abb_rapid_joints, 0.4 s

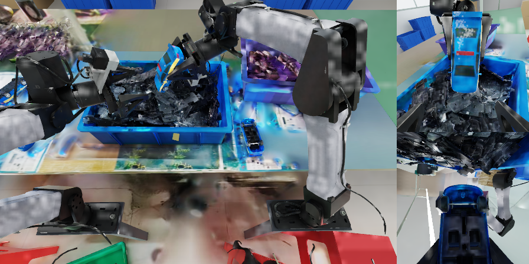R joints 31 124 113 -54 -73 106, 325 71 232, -38 89 -26, -89 -42 -16, 50. L joints -4 64 30 18 55 24, 295 155 207, 50 -85 -18, -87 -47 -16, 91. Camera -84 0 556, 54 -2 -84, -1 -100 1
T_ROB_R: MoveAbsJ [30.7,124.0,113.4,-54.3,-72.8,106.0], vmax, fine, tool0;
T_ROB_R: g_MoveTo 49.9;
T_ROB_L: MoveAbsJ [-4.3,64.1,29.7,17.6,54.6,23.5], vmax, fine, tool0;
T_ROB_L: g_MoveTo 91.2;

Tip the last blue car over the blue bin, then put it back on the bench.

T_ROB_R: MoveAbsJ [30.4,122.6,111.8,-48.7,-75.4,107.7], vmax, fine, tool0;
T_ROB_R: g_MoveTo 7.5;
T_ROB_L: MoveAbsJ [-4.4,65.3,30.0,20.5,57.3,25.4], vmax, fine, tool0;
T_ROB_L: g_MoveTo 92.0;
